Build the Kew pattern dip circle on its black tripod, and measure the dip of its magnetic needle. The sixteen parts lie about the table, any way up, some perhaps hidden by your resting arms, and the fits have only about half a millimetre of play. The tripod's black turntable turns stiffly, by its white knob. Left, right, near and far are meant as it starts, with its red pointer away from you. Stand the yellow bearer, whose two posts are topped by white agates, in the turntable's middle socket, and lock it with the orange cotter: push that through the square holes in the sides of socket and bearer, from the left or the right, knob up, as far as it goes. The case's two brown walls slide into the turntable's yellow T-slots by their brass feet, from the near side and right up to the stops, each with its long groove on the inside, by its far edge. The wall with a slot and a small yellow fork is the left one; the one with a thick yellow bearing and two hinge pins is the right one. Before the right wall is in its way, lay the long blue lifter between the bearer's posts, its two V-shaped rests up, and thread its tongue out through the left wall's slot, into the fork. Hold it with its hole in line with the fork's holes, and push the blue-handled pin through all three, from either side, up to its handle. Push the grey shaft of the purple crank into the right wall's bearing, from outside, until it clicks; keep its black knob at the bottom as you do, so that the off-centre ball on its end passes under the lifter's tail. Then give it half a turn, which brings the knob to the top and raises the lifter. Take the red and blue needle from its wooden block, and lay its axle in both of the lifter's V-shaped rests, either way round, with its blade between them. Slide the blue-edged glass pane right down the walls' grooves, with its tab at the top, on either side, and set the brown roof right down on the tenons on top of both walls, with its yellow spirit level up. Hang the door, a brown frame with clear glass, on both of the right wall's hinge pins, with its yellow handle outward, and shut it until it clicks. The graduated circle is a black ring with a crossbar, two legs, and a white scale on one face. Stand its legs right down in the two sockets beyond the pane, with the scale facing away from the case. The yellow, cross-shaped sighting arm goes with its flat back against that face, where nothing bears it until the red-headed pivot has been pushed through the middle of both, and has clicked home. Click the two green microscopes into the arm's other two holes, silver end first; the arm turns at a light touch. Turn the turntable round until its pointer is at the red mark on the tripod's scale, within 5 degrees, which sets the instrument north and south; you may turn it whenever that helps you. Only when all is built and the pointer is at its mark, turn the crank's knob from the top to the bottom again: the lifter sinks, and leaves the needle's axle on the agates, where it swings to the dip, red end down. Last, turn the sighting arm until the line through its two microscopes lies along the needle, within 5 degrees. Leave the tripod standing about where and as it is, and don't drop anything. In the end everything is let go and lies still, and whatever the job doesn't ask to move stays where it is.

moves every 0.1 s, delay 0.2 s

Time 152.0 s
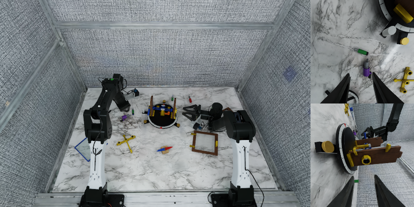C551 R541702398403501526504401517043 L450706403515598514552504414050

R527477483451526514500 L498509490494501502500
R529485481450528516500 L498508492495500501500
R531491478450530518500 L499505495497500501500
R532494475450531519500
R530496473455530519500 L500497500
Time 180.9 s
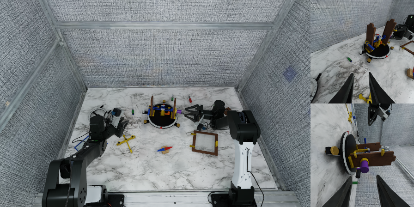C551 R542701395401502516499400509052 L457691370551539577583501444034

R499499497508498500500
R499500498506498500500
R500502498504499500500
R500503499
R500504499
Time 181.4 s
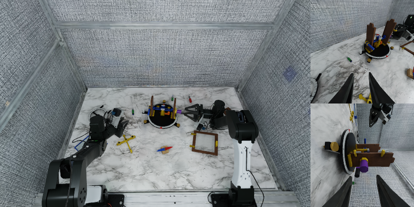C551 R542701395401501513499400501052 L457691370551539577583501444034

R500504499
R500504500
R500504500
R500504500
hold
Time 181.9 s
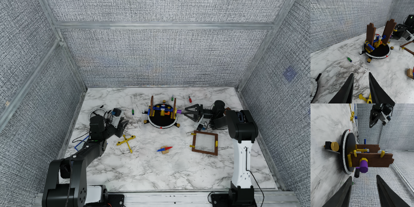C551 R542701395401501513499400498052 L457691370551539577583501444034

hold
hold
hold
R492500503499501501500
R484501506499502503500
R479501504499501502500
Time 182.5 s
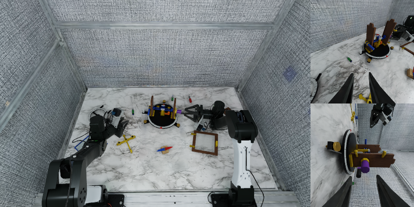C551 R542701395401501513499400498052 L457691370551539577583501444034

R478500501499500502500
R486496501
R494496503
R498498504498503500500
R498500504498502500500
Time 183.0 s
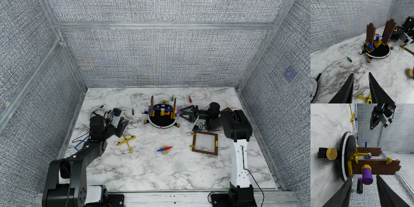C551 R535702394401499510501400496052 L457691370551539577583501444034

R498500503498502500500
R498499503
R498499503498502500466
R498499503498502500466
R498500503498502500480
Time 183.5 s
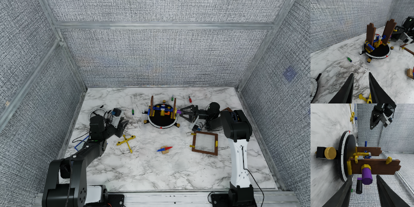C551 R535702395401499511501400496039 L457691370551539577583501444034

R498500503498502500488
R498500502498502500488
R498499502498502500488
R498500502489502501490
R498499502481501502490
R498499501469501503490
R498499501460501504490
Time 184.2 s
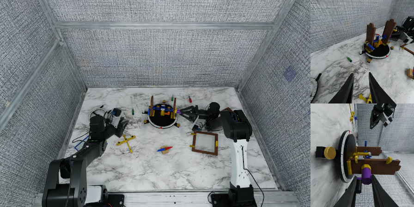C551 R535702395401499511501400500031 L457691370551539577583501444034

R498499501451501505490
R498500501446502506490
R498500501442502507490
R498500501440502507490
R498500501439503507490
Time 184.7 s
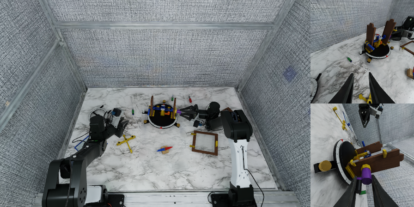C551 R535702395401499511505409540031 L457691370551539577583501444034

R498501501438503507490
R498501501438503506490
R498501501438503506490
R499502501438503507490
R499502501438503507490
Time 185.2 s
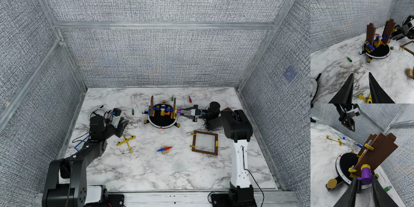C551 R535701394401500511509452587031 L457691370551539577583501444034

R499503500438502507490
R499503500438502507490
R499503500438502507490
R499503500438502506490
R499504500439501506490
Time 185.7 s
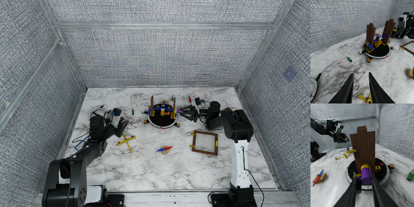C551 R534700395401500511511518598031 L457691370551539577583501444034

R499504499439501507490
R500504500441501507490
R501504500442501507490
R501504499448500506490
R501504499453500505490
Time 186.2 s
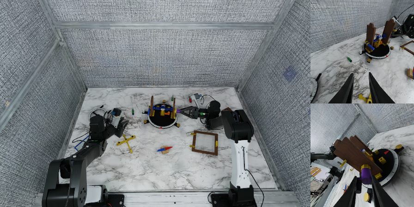C551 R535699396401501513509575565031 L457691370551539577583501444034

R501504499461499505490
R501503498465499504490
R501503498472499503490
R501503498477499503490
R501503498481499502490
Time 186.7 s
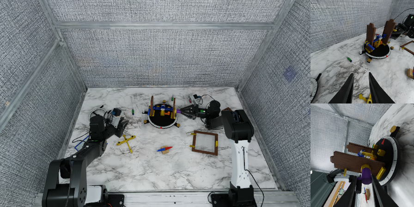C551 R535699396401501513504597522031 L457691370551539577583501444034

R501503498484498502490
R501502497489498501490
R501502497493498501490
R501502497496498500525
R501502497497498500525
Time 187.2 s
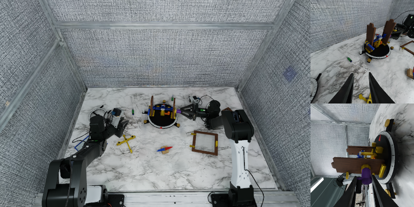C551 R535699396401501514501600504031 L457691370551539577583501444034

R501502497499498500519
R501499497
R501498497
R501498498
R506495495504499500500
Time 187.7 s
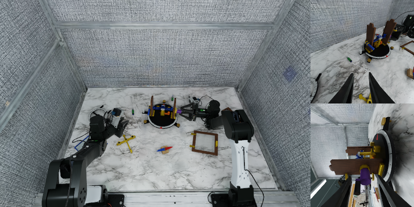C551 R535700396401502513501600498054 L457691370551539577583501444034

R511492492505499500500
R516494492504500500500
R521495493
R522494499503501500500
R520495503
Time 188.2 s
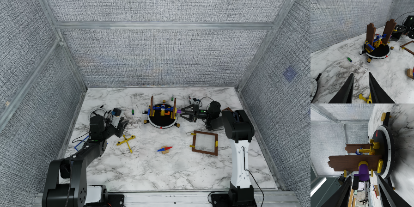C551 R536701394401501511501600499054 L457691370551539577583501444034

R513495502
R507495501
R504495501
R503495502
R503495502
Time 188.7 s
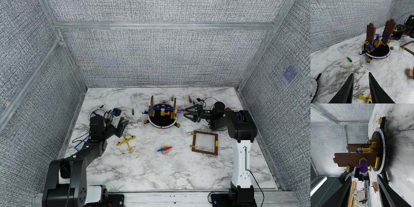C551 R541701394401501512501600499054 L457691370551539577583501444034

R503496503
R503496502
R502497502
R501498501
hold
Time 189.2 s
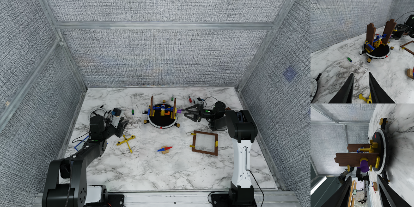C551 R542700394401501512501600501054 L457691370551539577583501444034

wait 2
R503499496502503498500
R507499493505505495500
R502500478509505490500
R495499468514505485500
R489501455521502475491
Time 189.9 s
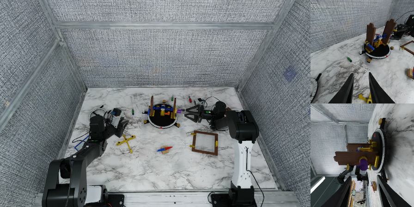C551 R543700393401503513503600503054 L457691370551539577583501444034

R487506447526499467491
R481505446531493460493
R479504445533488455500
R478510445532482453500
R480516446529477452500
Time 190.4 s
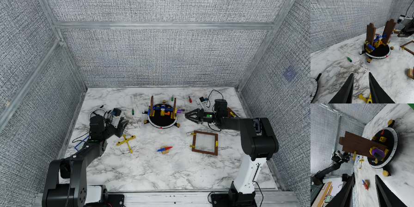C551 R539693381406525521531588535046 L457691370551539577583501444034

R482522450525474454500
R485525452522471455500
R486529454518467456500
R487532456515464457500
R486530459514462459500
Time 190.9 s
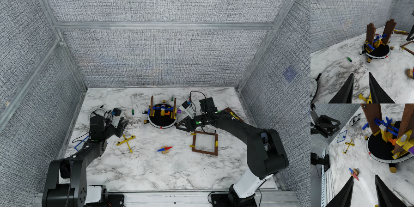C551 R526694363426566513548538579046 L457691370551539577583501444034

R486532460512460460500
R488531462509462464500
R489527465508463467500
R492523470506468472500
R493522474504471475500
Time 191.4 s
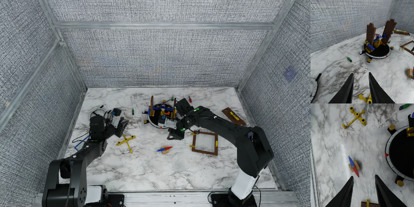C551 R514699353452588503517506598046 L457691370551539577583501444034

R496521477501476479500
R497521479500479481500
R499519480499483483500
R499518481498485485500
R501516482498487486500
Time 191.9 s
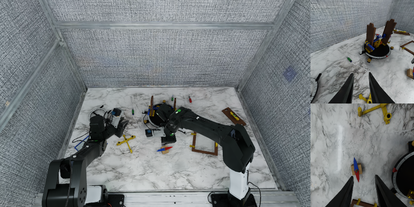C551 R506703347471596500485495599046 L457691370551539577583501444034

R502515484497489488500
R504512485497492490500
R504509487496495493500
R506508488496497494500
R507508488496497495500
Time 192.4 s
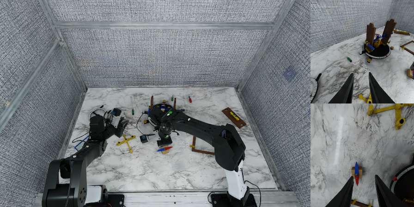C551 R503706346479598500473494596046 L457691370551539577583501444034

R508509488495497494500
R508509488495497494500
R508509488495498494500
R508509488495498494500
R507508489496498495500
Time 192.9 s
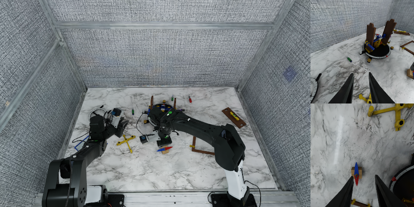C551 R503706346479598500472494596046 L457691370551539577583501444034

R505506491497498496500
R503503495
R502502498
hold
hold
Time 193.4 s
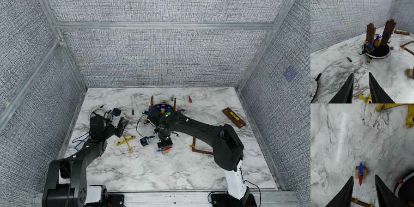C551 R504708342483599496470499595046 L457691370551539577583501444034

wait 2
R499505498501502502500
R498510495502503503500
R500525492500503501500
R499532492499504500500
R496526498501503502500
R495524501501503502500
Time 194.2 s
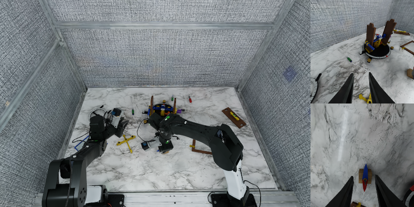C551 R506714340486599494470502595046 L457691370551539577583501444034

R494516503501502502500
R492507504502502503500
R493503503502501503500
R495502502
R497502501
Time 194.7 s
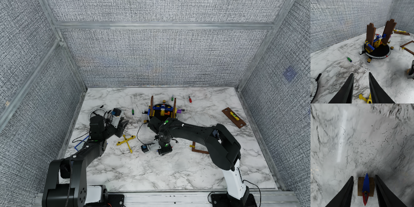C551 R505720340485599495470500596046 L457691370551539577583501444034

R498502500
R499502499
R499502499
R500502499
hold
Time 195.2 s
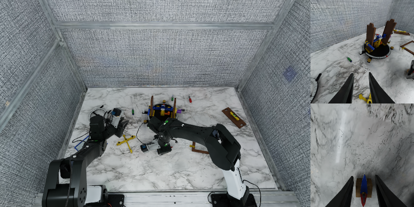C551 R504720340483599496470499596046 L457691370551539577583501444034

hold
hold
hold
hold
R500499499500500500460
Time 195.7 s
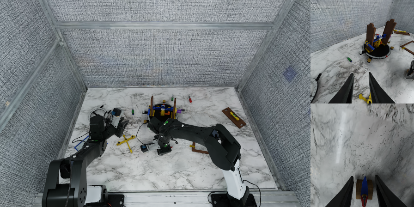C551 R504721340483599496471499596046 L457691370551539577583501444034

R500499499500500500460
R500499500500500500474
R500500500500500500490
R500500500500500500490
R500500499500500500490
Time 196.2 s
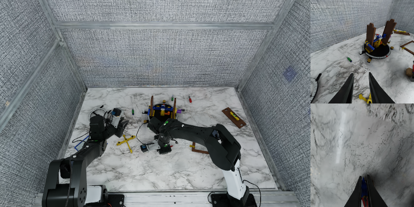C551 R504721340483598496472499596011 L457691370551539577583501444034

R498490501501500501490
R496480503502500502490
R497477502
R498474502501500502490
R500470501
R502466499500500501490
R498456508505501503490
R494447517510502504490
